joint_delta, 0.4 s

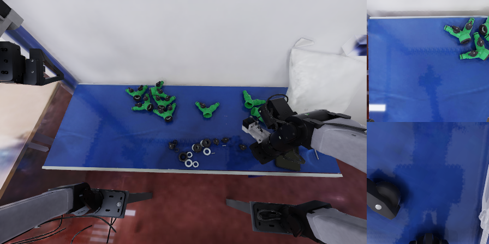R joints 17 81 41 -49 1 -13, 195 -244 17, -1 0 -100, 52 -86 0, 20. L joints 12 76 98 -84 6 10, 275 357 303, 48 1 -88, 1 -100 -1, 92. Camera 58 -4 548, 42 6 -90, 7 -100 -4

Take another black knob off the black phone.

R500500500500500502518
